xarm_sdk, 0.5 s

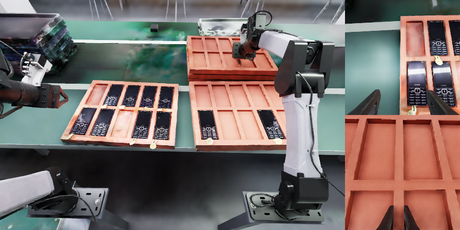R 659 -303 85, 71 0 -70, 0 -100 0, 15. L 275 398 153, 63 -3 -78, -5 -100 -1, 65. Camera -98 8 544, 62 1 -78, 2 -100 0
right.set_servo_cartesian([659.5, -303.5, 84.6, -179.9, -45.3, -0.3])
right.set_gripper_position(138)
left.set_servo_cartesian([275.3, 397.8, 153.0, -179.6, -38.7, -3.2])
left.set_gripper_position(602)

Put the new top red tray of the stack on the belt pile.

right.set_servo_cartesian([660.7, -303.5, 80.8, -179.9, -45.4, 0.2])
right.set_gripper_position(0)
left.set_servo_cartesian([275.5, 397.8, 153.1, -179.5, -38.8, -3.2])
left.set_gripper_position(605)
